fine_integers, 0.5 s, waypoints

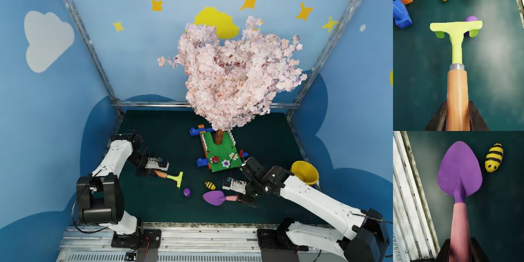R 138 -124 106, 1 35 -94, 96 -26 -9, 22. L 244 240 120, -5 -50 -86, -99 16 -3, 22. Camera -126 62 870, 64 0 -77, 1 -100 1
13779,-12377,10612,-22751,-17067,-3271,2203,24403,23963,12012,17512,-20787,5072,2202

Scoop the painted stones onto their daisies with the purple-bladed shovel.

15955,-8762,9612,-21932,-17350,-4914,0,23410,22957,10412,17219,-20619,4687,0
